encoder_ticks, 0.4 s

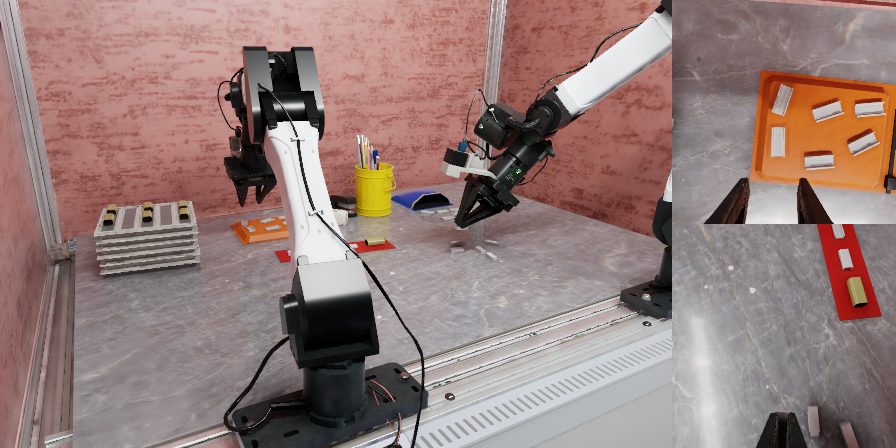R joints 20 88 47 -21 -32 -46, 285 -105 77, 19 62 -76, 96 -27 2, 9. L joints -9 141 131 -55 -5 -11, 569 218 87, 42 1 -91, 4 -100 0, 35. Camera -370 485 360, 85 -42 -32, -44 -90 0
2280,3052,2585,1805,1681,1526,9,1948,3647,3538,1417,1991,1925,35

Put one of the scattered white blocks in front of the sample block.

2360,3172,2725,1799,1708,1580,3,1948,3647,3538,1417,1991,1925,35
